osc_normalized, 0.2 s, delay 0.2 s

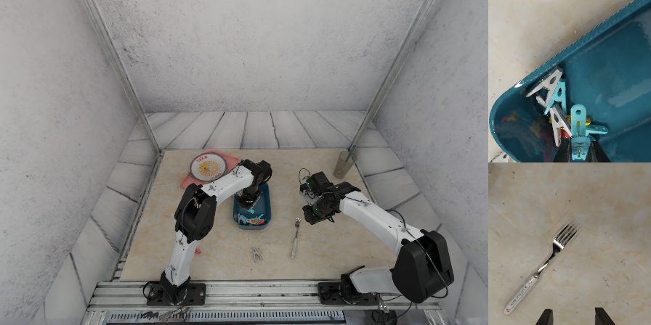R 243 -203 120, 18 8 -98, 34 -94 -1, 32. L 311 47 96, 2 6 -100, 82 -57 -1, 11. Camera -139 59 879, 67 0 -74, 0 -100 -1

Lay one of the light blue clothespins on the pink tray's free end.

[0.000, 0.000, 0.000, 0.000, 0.000, 0.000, 0.31, 0.000, 0.003, -0.003, 0.005, 0.008, 0.006, 0.82]
